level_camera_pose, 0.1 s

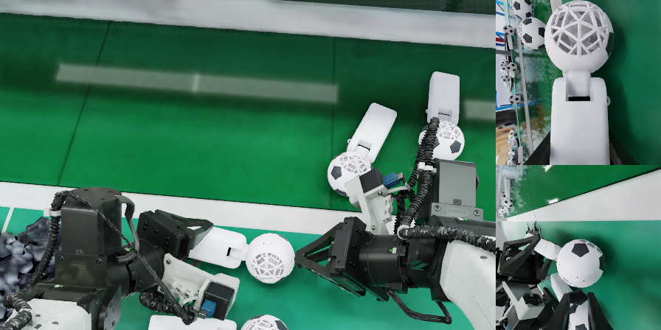R 75 635 249, -74 62 26, 62 78 -9, 17. L -62 662 285, 61 59 53, -24 78 -58, 44. Camera 709, 0 85 52, 100 0 0
R519659312426562526562578491017 L485666321561559553476578442044

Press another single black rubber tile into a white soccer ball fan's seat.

R518660313426562525562578490000 L485666321561559553476578442000
